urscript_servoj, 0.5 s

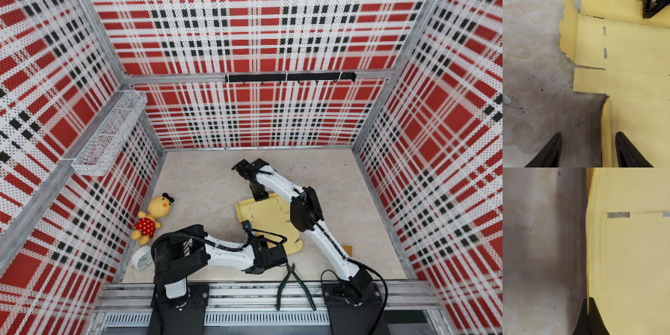R joints 41 154 146 -83 11 116, 401 1 34, 11 -16 -98, -96 -26 -7, 1. L joints -76 102 51 -31 -45 -92, 188 43 44, 70 8 -71, 27 -95 16, 52. Camera -123 35 884, 64 1 -77, 0 -100 -2
servoj([0.7152, 2.6878, 2.5432, -1.4410, 0.1933, 2.0264]) # right
rq_move(252) # right
servoj([-1.3273, 1.7763, 0.8863, -0.5383, -0.7832, -1.6021]) # left
rq_move(116) # left

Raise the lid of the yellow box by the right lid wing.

servoj([0.7113, 2.6976, 2.5402, -1.4452, 0.1755, 2.0216]) # right
rq_move(255) # right
servoj([-1.3179, 1.8086, 0.8279, -0.3480, -0.8134, -1.5687]) # left
rq_move(114) # left
